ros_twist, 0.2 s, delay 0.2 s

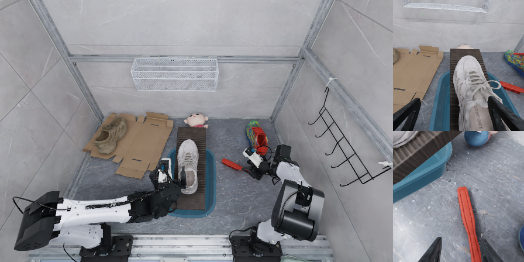R 321 -302 110, 48 56 -67, 77 -64 2, 47. L 243 44 219, 96 -10 -25, -9 -99 7, 94. Camera -129 -52 899, 65 -1 -76, 0 -100 1

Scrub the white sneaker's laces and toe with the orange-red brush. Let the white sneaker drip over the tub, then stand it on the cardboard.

right_twist: {linear: {x: 0.022, y: -0.040, z: -0.038}, angular: {x: 0.00, y: 0.02, z: 0.09}}
right_gripper: {position: 0.045}
left_twist: {linear: {x: -0.038, y: -0.082, z: -0.005}, angular: {x: 0.00, y: -0.02, z: -0.03}}
left_gripper: {position: 0.094}
